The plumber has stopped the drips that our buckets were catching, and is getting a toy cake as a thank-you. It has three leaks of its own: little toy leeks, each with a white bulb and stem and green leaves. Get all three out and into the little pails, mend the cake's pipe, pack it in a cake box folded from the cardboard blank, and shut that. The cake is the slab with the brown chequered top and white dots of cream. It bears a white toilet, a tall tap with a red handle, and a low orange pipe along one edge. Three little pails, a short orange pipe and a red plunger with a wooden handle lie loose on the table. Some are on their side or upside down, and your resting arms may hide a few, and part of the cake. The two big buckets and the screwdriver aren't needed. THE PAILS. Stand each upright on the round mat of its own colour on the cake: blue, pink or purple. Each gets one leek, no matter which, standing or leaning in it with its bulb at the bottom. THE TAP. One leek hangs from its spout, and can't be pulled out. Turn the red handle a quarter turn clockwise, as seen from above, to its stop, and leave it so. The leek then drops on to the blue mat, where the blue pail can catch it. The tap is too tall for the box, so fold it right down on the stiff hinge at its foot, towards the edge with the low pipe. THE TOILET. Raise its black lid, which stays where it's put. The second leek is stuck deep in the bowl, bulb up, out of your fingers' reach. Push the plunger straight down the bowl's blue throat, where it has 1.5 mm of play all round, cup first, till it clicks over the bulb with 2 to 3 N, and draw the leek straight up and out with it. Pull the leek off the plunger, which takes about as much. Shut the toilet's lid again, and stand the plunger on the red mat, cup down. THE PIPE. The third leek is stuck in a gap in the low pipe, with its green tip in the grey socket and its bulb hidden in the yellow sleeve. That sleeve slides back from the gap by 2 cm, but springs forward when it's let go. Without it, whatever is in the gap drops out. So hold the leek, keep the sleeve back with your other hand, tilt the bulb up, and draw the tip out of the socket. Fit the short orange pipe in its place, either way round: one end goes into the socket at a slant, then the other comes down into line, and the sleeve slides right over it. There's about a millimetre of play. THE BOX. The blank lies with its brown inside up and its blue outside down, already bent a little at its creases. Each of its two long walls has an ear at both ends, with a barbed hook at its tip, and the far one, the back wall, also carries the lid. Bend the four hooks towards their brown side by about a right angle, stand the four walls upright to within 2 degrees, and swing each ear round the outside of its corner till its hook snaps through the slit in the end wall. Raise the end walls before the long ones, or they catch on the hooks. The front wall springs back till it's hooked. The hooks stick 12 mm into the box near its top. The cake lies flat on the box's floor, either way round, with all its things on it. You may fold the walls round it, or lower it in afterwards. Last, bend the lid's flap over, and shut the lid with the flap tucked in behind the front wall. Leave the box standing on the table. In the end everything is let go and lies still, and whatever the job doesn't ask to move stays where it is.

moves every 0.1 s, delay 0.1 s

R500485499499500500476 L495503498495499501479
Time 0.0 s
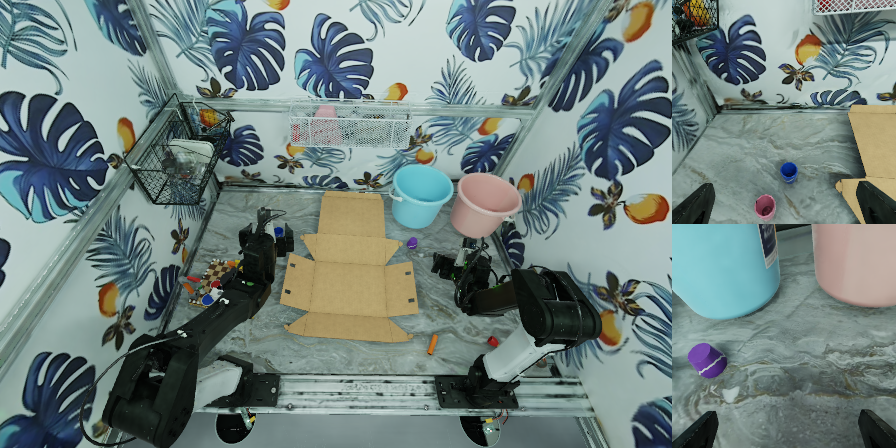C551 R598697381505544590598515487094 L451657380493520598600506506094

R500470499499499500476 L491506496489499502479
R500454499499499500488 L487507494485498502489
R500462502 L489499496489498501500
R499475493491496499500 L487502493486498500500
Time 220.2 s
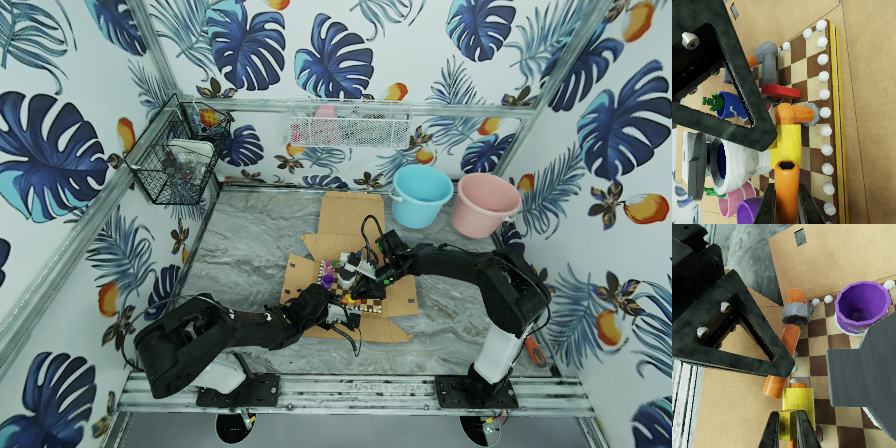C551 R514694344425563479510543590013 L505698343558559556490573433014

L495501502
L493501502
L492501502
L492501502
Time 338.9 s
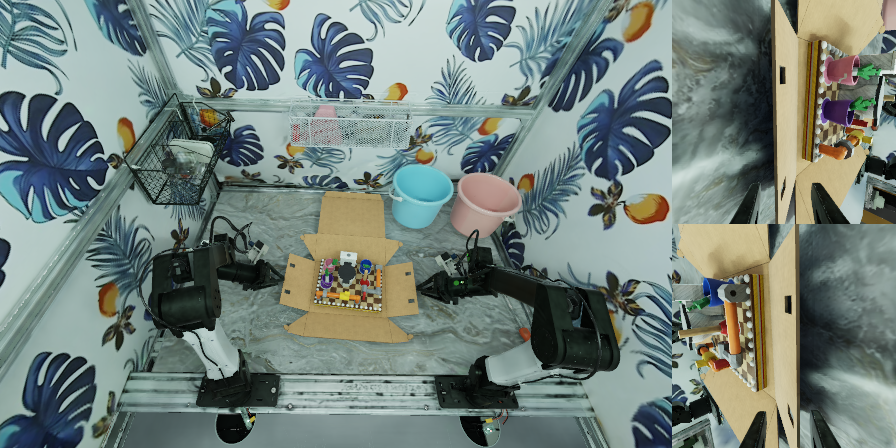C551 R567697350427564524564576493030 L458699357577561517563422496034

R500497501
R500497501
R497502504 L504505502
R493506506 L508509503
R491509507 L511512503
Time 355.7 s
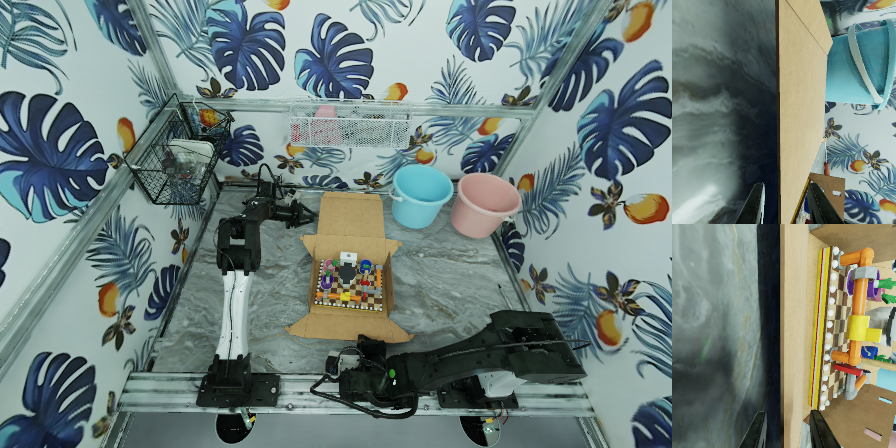C551 R518699312479565573503426567030 L483699423591535520537407495029

R500497502 L500504499
R500497502 L500503499
R500497502 L500503499
R500497501 L500503499
R500497501 L500503499
R500498501 L500503499
R499498500 L500503499
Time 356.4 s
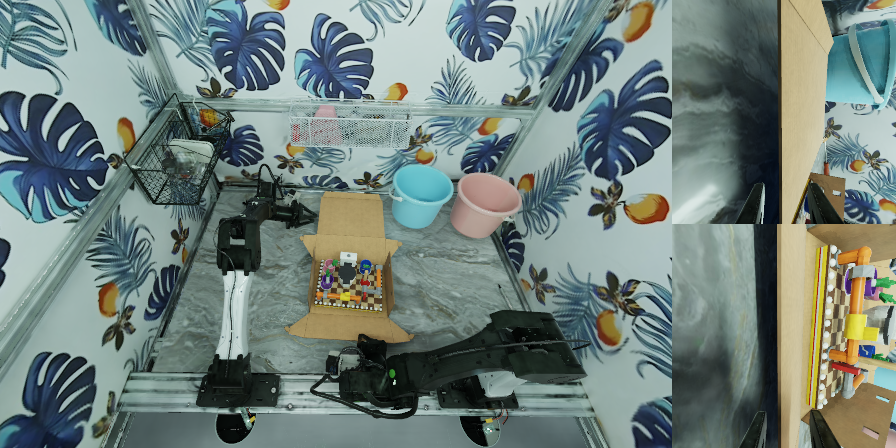C551 R518698312480564574503425566030 L483699423592535520537407495029

R499498500
R499498500
R499498500
R499498500
R497502504 L507503501500501499500
R495505506 L512505502499502500500
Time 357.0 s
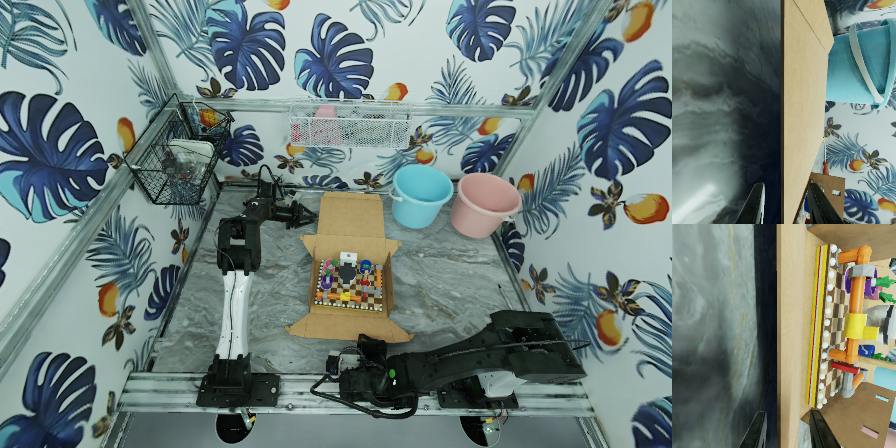C551 R518698312480564574503425566030 L483700423592535519536407496029

R494508508 L516506503
R495509508 L517502504
R495509508 L517497502
R496509508 L516494503
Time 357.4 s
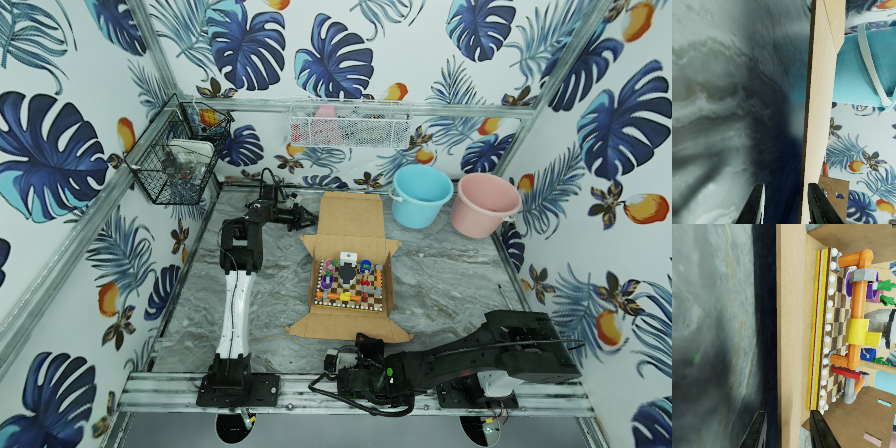C551 R517700314479564574503425566030 L485704423592535518535407499029

R496511508 L514494505503501500500
R497512508499498499500 L512496506503501501500
R497512507 L512497505
R498511505 L511497504
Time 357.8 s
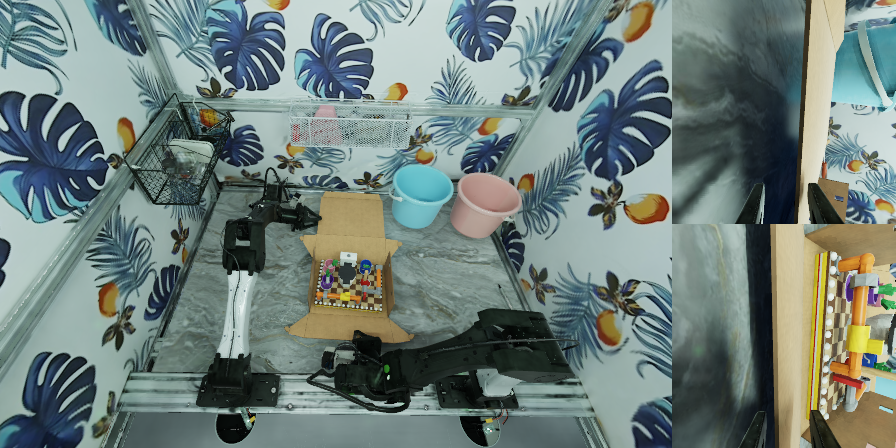C551 R515701316479563575503424565030 L487704424592534517535406498029

R499510502 L510496503
R500509501 L508496504
R501509500 L506496504
R502509500 L505496504
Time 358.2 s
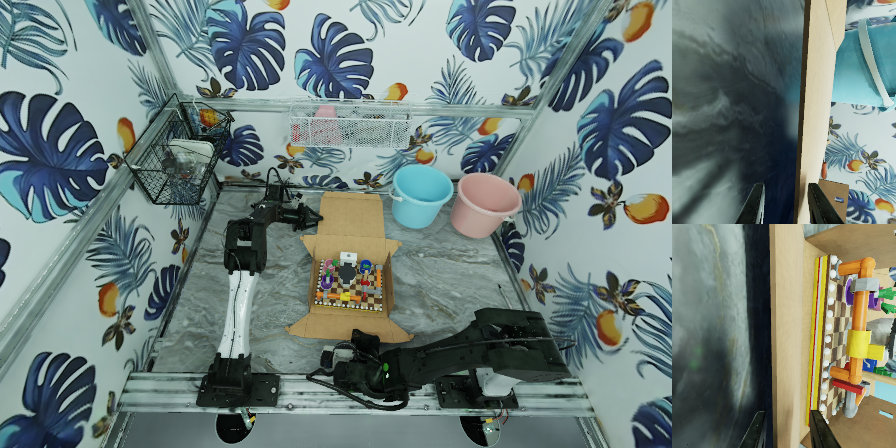C551 R514701316478563575503424565030 L488704424593534517535406498029

R502509500 L505495504503500501500
R503509500 L505495504503500501500
R503509500 L505495504503500501500
R503509500 L505496503
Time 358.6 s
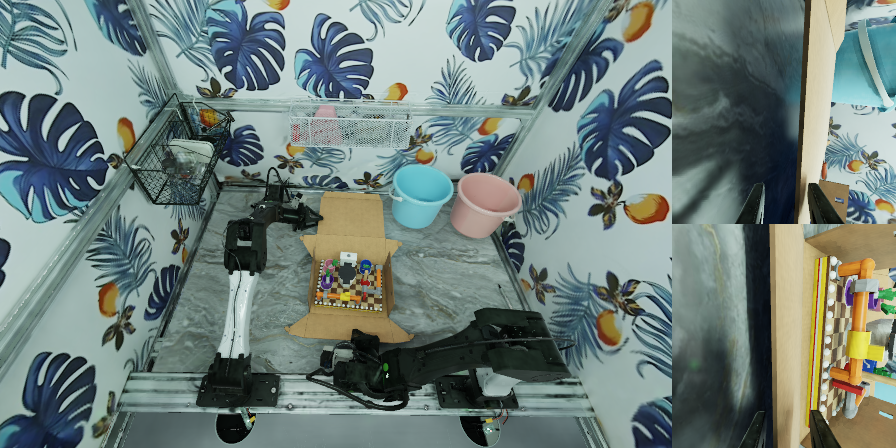C551 R514701316478562575503424565030 L488704424593534517535406498029

R503509500 L505496503
R502508500 L505496502
R502507500 L505496502
R501506500 L505496502
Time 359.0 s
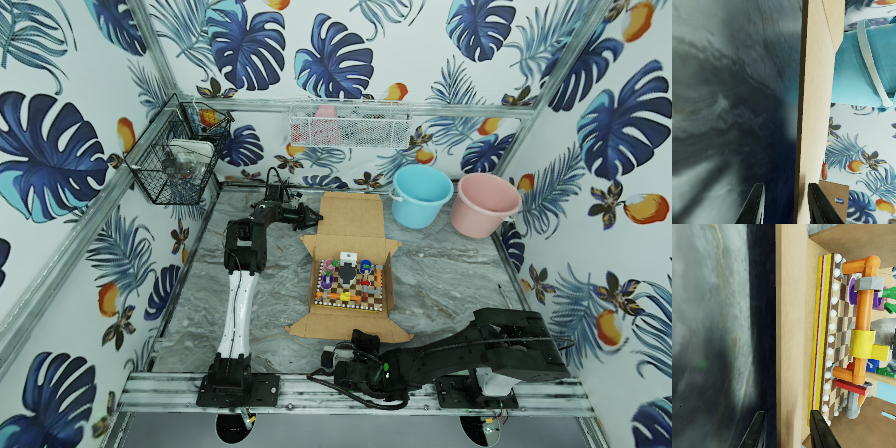C551 R515702316478563575503424565030 L488704424593534517535406497029

R501505500 L505496502
R501505500 L505496502
R501505500 L505496502
R501505500 L505496502
R501505500 L505496502
R501505500 L505496502
R501505500 L504496502
R501503500 L502497503
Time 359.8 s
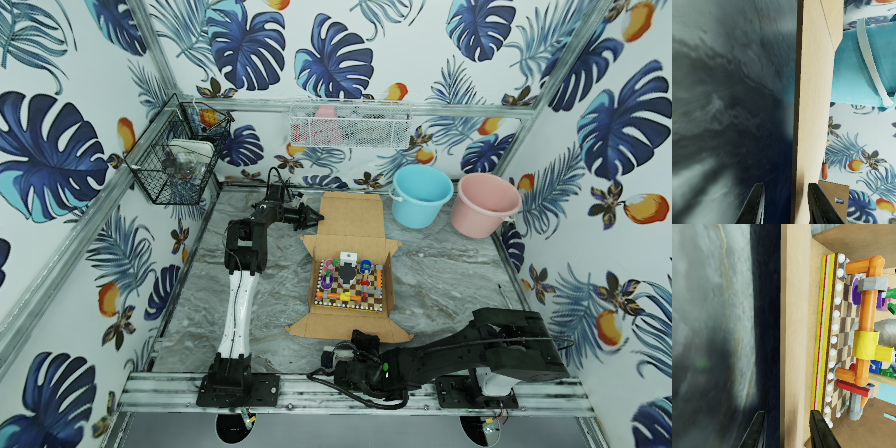C551 R515703316478564574502425566030 L490703424593534516535406497029

L500497503
L499498503
L499498503
L499498503
L499498503
L499498503
L499498503
L499498503
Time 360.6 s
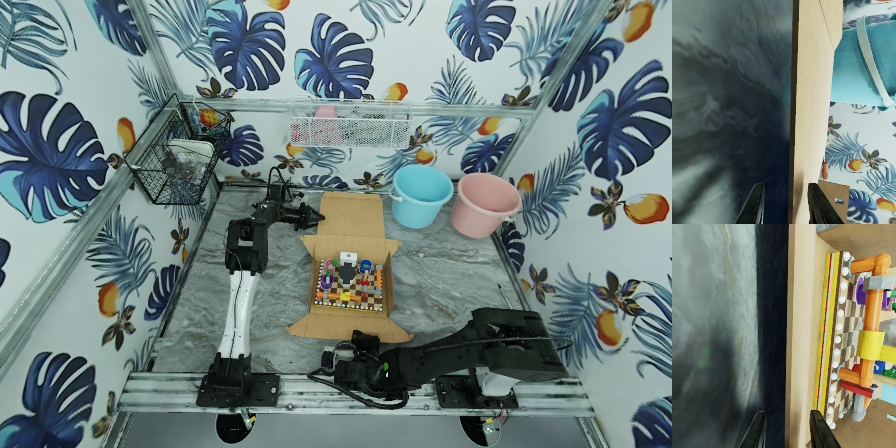C551 R515704316479564573502425566030 L490703424593534517535406497029

L499497502
L500497502
L500497502
L500497501
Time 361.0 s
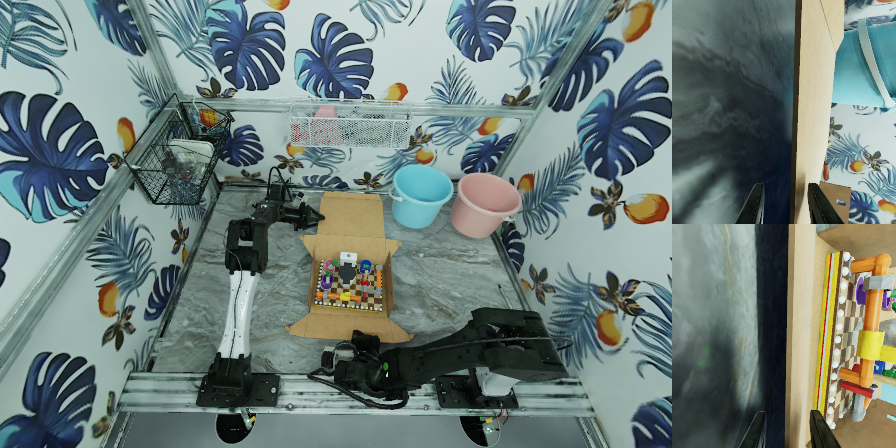C551 R515704316479564573502425566030 L490703425592534517535407496029

L500497501
L500497501
L500498501
L500497501
L500498501
R500499501499500500500 L500497501500500500495
R500498501497500501500 L500497501500500500495
R500496502495500501500 L500498501500500500495
R500494501493500501500 L500500499499500501495
R499491501493500501500 L499501499499500501495
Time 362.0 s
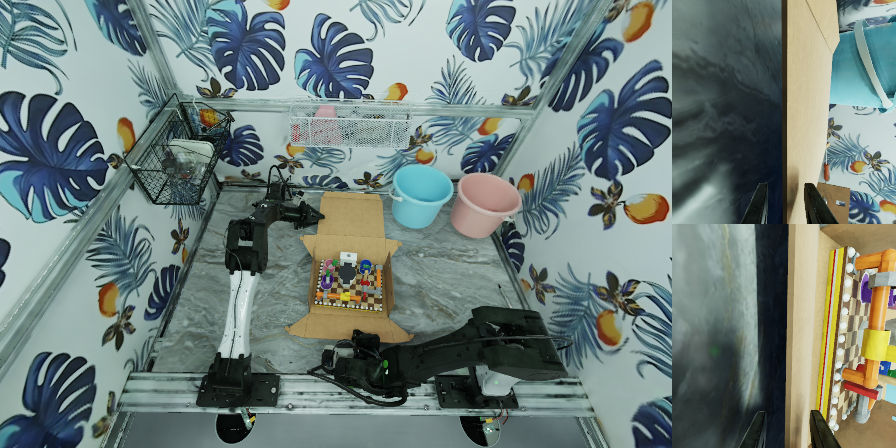C551 R516704317480567571502428569030 L490703425592534518535407495022

R497490500493499502500 L499501499499500500495
R495489500493499502500 L500501498499500500495
R494488500494499503500 L500501498499500500495
R494486500491499503495 L500494496504501500495
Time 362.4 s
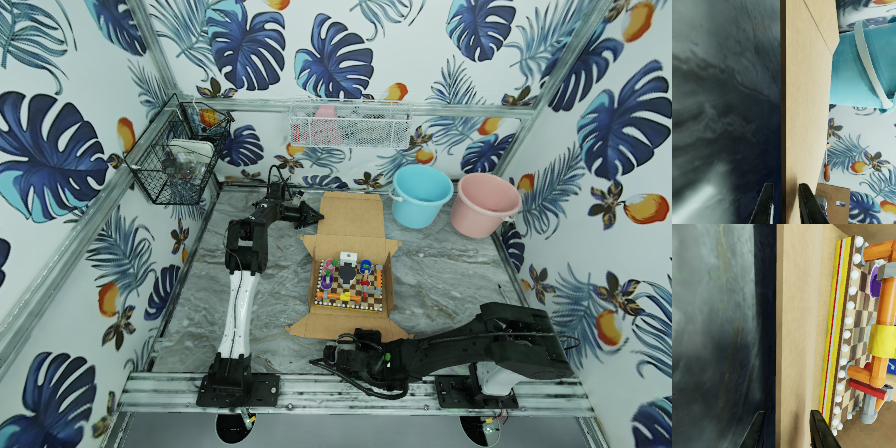C551 R517704318480572567502432573030 L490702425592534518536407495016

R494485500489499503495 L499486493509502499495
R494483502487499503495 L499478490514503499495
R495482503486499503500 L499467489518504499495
R495482505486499504500 L499459490522505499495
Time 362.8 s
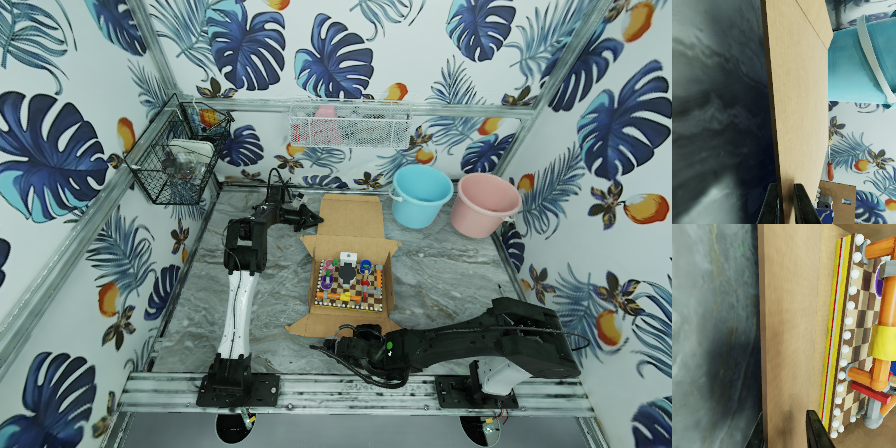C551 R517702319480580557503442581024 L489703423592534519536407491011

R495481506486499504500 L501455488525506498495
R495482506486498503500 L501454486526507498495
R495482506486498503500 L501456485527507498508
R496482506486498503500 L501458483527508499500
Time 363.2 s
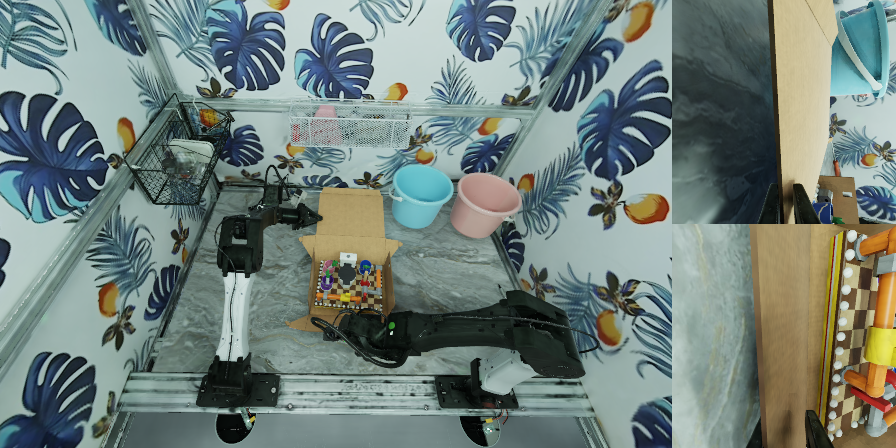C551 R516699322480587545505455589024 L489696420592531522536410477010

R496482506486498504500 L501460481528508499500
R496482506487498504500 L501461479527508500500
R496482507488497504500 L501462478526508501500
R496483507489497503500 L501464477525509502500
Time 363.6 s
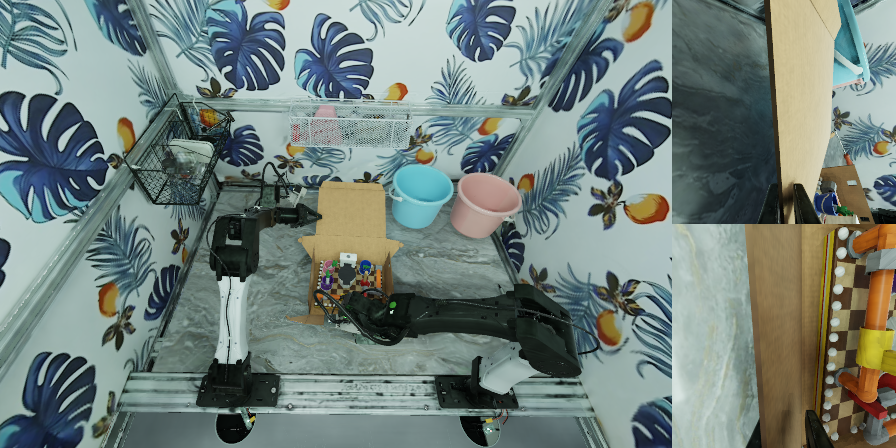C551 R517697325479592534506466594024 L488690416592529524537416461010

R496485508489497503500 L501466475525508504500
R496487508489497502500 L501467474525508504500
R496490508488497502500 L501469472525507505500
R496492508488497502500 L501471472525506504500
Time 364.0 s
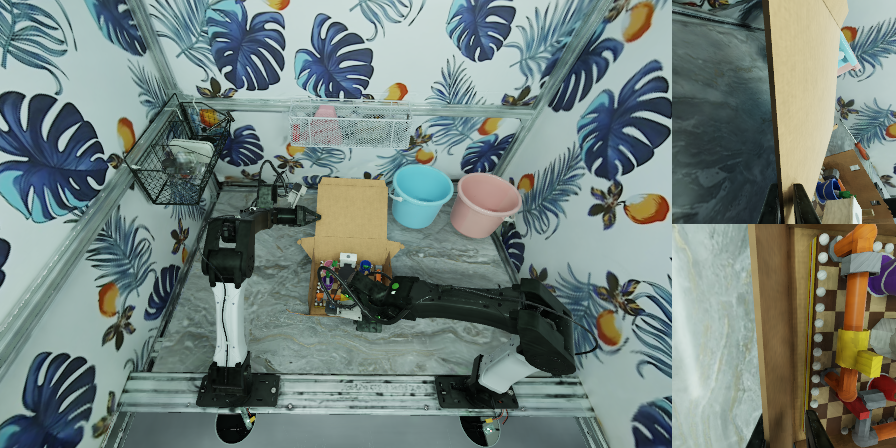C551 R517693330478595523507478597024 L488683410592529526539427443010

R496492509489498502500 L501473472525505504500
R496493509489498502500 L501476472524504504500
R496493509489498502500 L502478472524503504500
R497494509489497502500 L502480473523502503500
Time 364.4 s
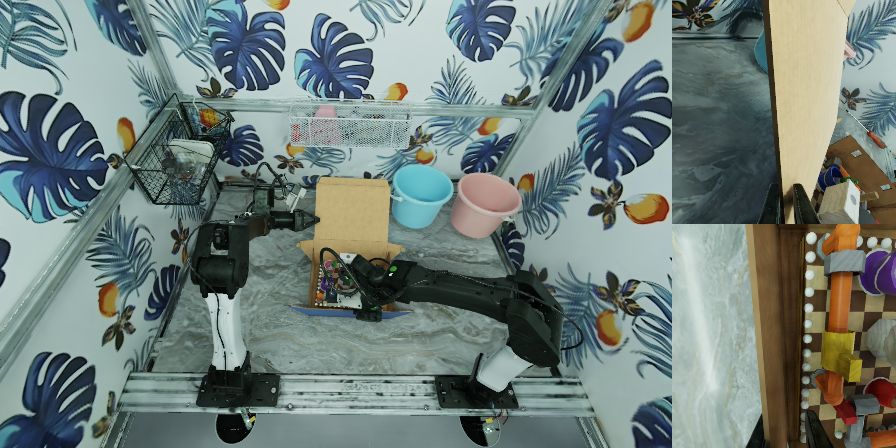C551 R517692334477597513508489599024 L487678403591529530541441431010

R497494508490497502500 L503483475521502503500
R496494506492497502500 L503485479519502503500
R496495502495498502500 L504488485515503502500
R496495502495498502500 L504489486513503502500
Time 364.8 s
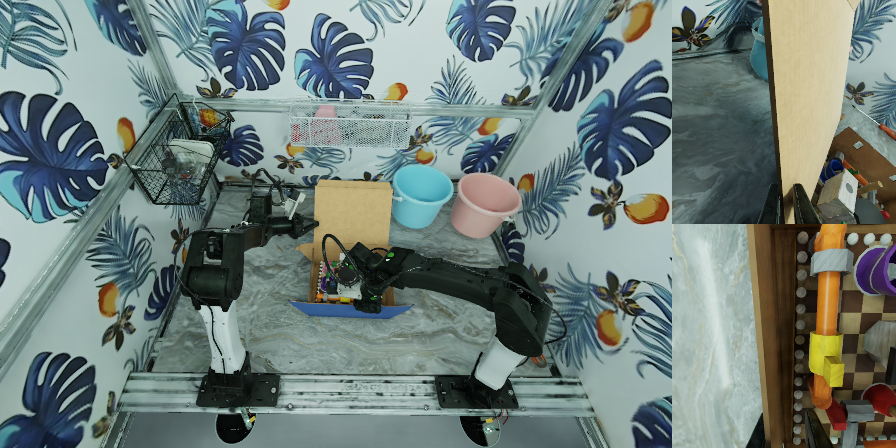C551 R517692336477597504507497600024 L486676398590527534543451424010

R496495503495498502500 L504490486513503502500
R496495505494499502500 L504490484514503502500
R496495506494499502500 L504490483514503501500
R497495505494499502500 L504490483514503501500
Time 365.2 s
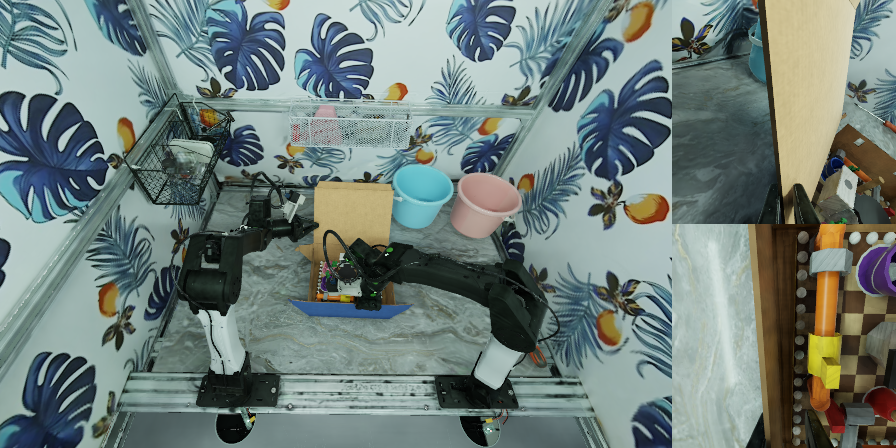C551 R517692337477597500507502600024 L486675396590525536544456421010

R497495506496499502500 L504491485512503501500
R496494506 L504492488510502501500
R497494506 L504493490508503501500
R497494507 L504493491507503502500
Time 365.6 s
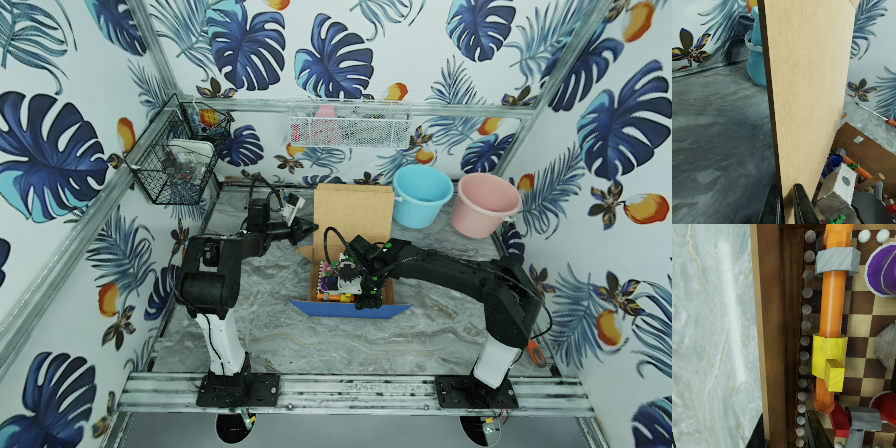C551 R517693337476597494506507600024 L486674394590523537544461419010

R496494507 L504493492507503502500
R496494506 L504493492506503502500
R497494507 L504493492506502502500
R497494507 L504493492506502502500
R497494507 L504493492506502502500
R496494507 L504493492506502501500
R496494507 L504493492506502501500
R497494506 L504493492506503501500
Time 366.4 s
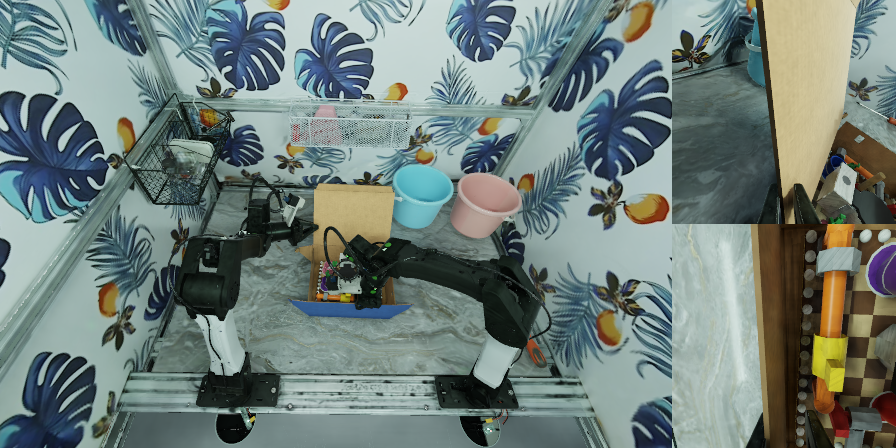C551 R517692337477597493505508600024 L486674393590524538544462419010

R496495507 L504494493505503501500
R496495507 L504494493505503501500
R496494507 L504494493505503501500
R496494507 L504494493505503501500
R496495507 L504494493505503501500
R496495507 L504494493505503501500
R496495507 L504494493504503501500
R496495507 L504494493504503500500
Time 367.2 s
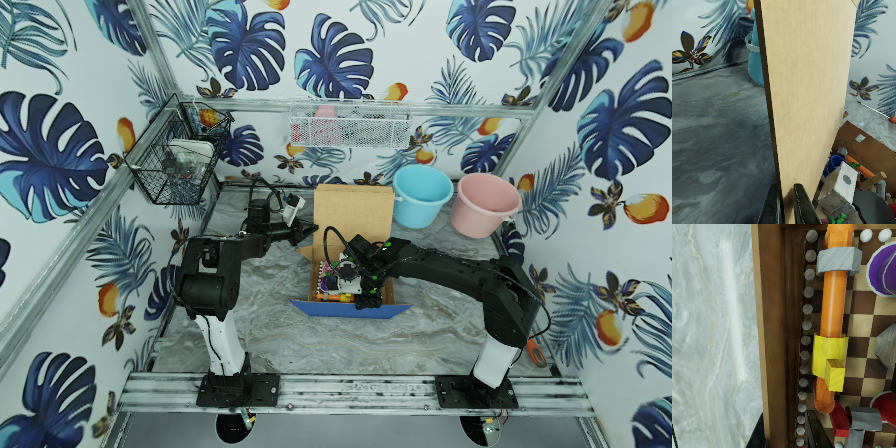C551 R517692337477597493505508600024 L486674393590524538544463418010

R496495507 L504494494504503500500
R496495507 L504494494504503500500
R497495506502501502500 L504494494503503500500
R497496506502501502500 L504494494503502500500
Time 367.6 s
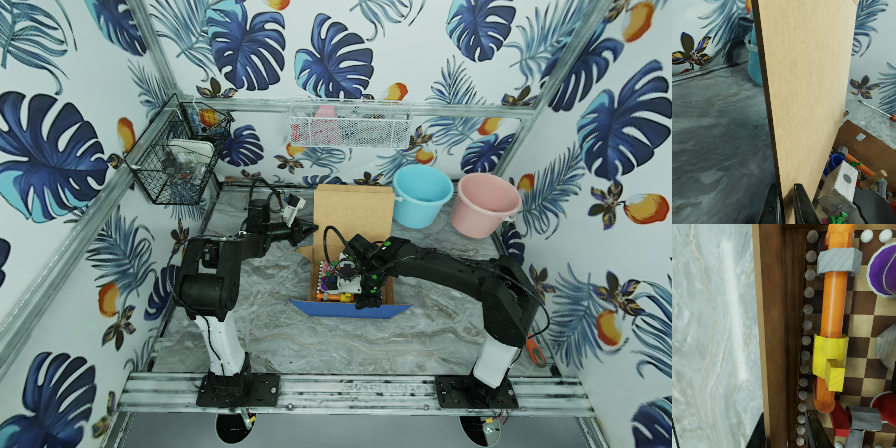C551 R517692337477597493505509599024 L486674393589524538544464418010

R497497505502501502500 L504494494503502499500
R497497505503500502500 L504495494503502499500
R497497505503500502500 L504494495503503499500
R497497505503501502500 L504494495502503499500
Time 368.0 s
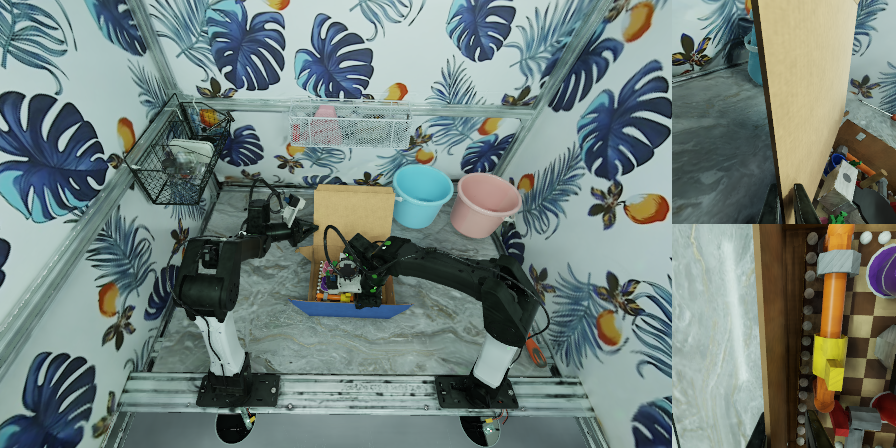C551 R517692337477597492505509599024 L486674393589524538544465418010

R497497505502501502500 L504495495502503499500
R497497505502501502500 L504494495502503499500
R496497495510500501500 L503496496502502499500
R495498486519500500500 L502497497502503499500
R495500478526501500500 L501498498502503499500
R495502470527501499500 L500499500502503499500
